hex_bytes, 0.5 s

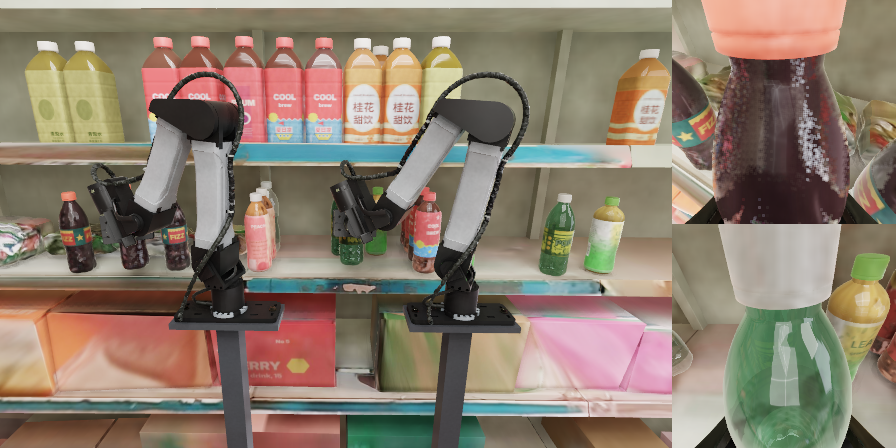R 42 260 913, -5 24 97, 100 3 5, 63. L -510 260 867, -43 25 87, 90 -1 45, 62. Camera 391, 0 28 96, 100 0 0

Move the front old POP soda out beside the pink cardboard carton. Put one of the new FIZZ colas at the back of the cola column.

762BFF5536D55F280FC47709ADD486AD561C6C5C7B
